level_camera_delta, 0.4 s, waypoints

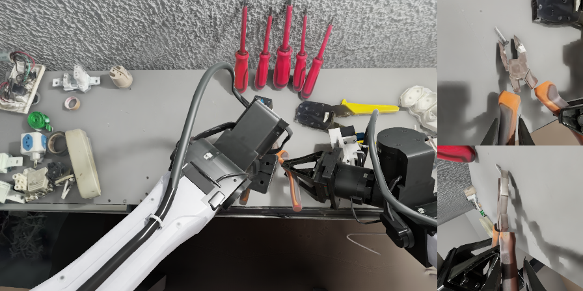R 105 569 86, -82 50 29, 33 82 -47, 23. L 38 572 98, 30 93 20, 91 -22 -34, 19. Camera 629, -5 97 23, 100 5 0

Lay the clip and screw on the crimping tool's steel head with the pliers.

R498501498499500500477 L513499498499482510481
